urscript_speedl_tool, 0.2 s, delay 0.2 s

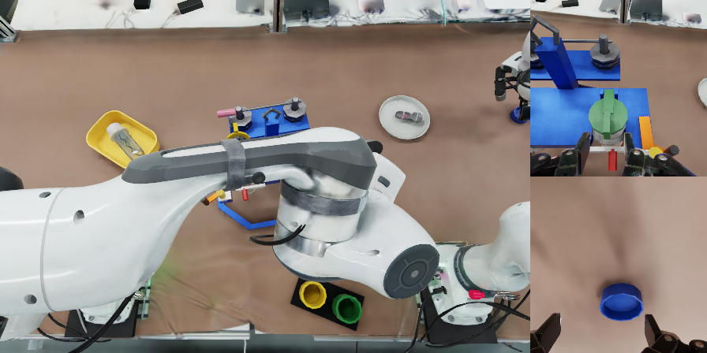R 885 869 548, 47 87 -16, 28 2 96, 84. L 112 580 218, -11 76 64, 99 0 17, 36. Camera 934, -2 94 33, 100 2 0

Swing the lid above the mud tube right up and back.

speedl(in_tool([0.001, -0.002, -0.002, 0.00, 0.01, 0.01]), a=5) # right
rq_move(0) # right
speedl(in_tool([0.001, -0.002, -0.002, 0.00, 0.00, 0.00]), a=5) # left
rq_move(145) # left
